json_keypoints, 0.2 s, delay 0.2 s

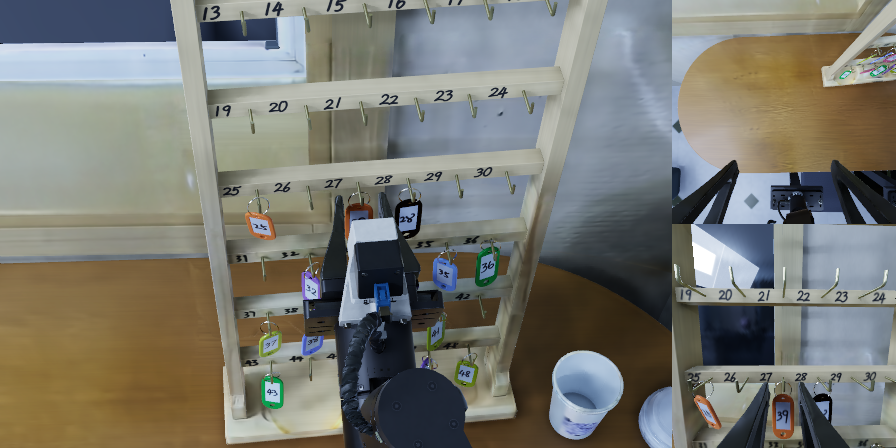R 475 -21 359, 94 8 34, 8 -100 2, 30. L 272 278 321, 48 1 -88, 1 -100 -1, 93. Camera -4 4 949, 62 -1 -78, 0 -100 1
{"right": {"points": [362.2, -31.3, 318.6, 472.6, 3.6, 358.9, 476.7, -46.4, 359.8]}, "left": {"points": [214.5, 276.6, 426.5, 272.4, 221.2, 320.8, 271.8, 334.4, 321.8]}}

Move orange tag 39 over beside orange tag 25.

{"right": {"points": [366.7, -32.0, 319.5, 476.7, 1.9, 360.3, 481.1, -42.8, 360.7]}, "left": {"points": [214.4, 276.6, 426.6, 272.3, 221.1, 320.8, 271.7, 334.3, 321.8]}}
